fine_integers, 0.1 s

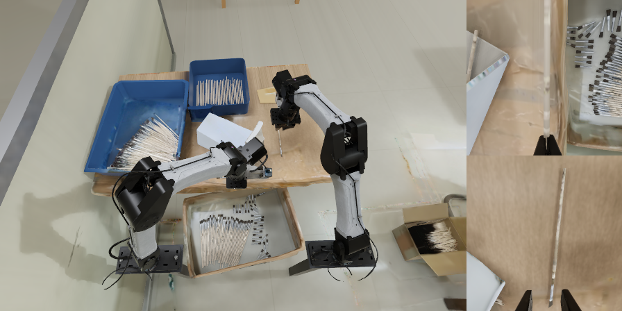R 451 -157 78, 10 6 -99, 4 -100 -6, 25. L 257 16 57, 25 -3 -97, -97 3 -25, 3. Camera -102 25 861, 49 0 -87, -3 -100 -2
45110,-15749,7783,-30753,-495,-1566,2506,25736,1648,5716,-20580,21375,-3004,289

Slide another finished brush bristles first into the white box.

43906,-16385,7474,-31300,-100,-241,2542,26528,98,5302,-20440,20876,-3356,0
